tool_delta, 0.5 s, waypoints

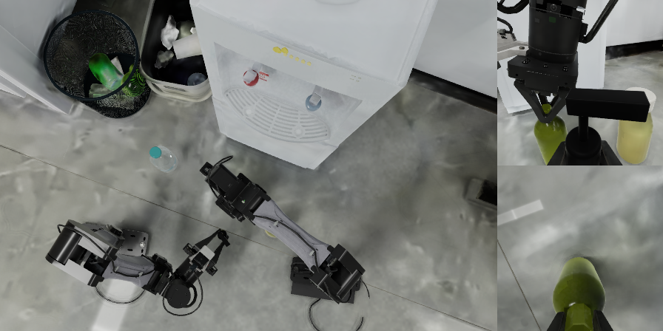R -41 1326 106, -19 97 16, 64 0 77, 23. L -68 1287 -10, 67 4 75, 74 4 -67, 24. Camera 1447, 0 99 14, 100 0 0

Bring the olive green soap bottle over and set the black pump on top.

R498500501500499500525 L500500500500500500476
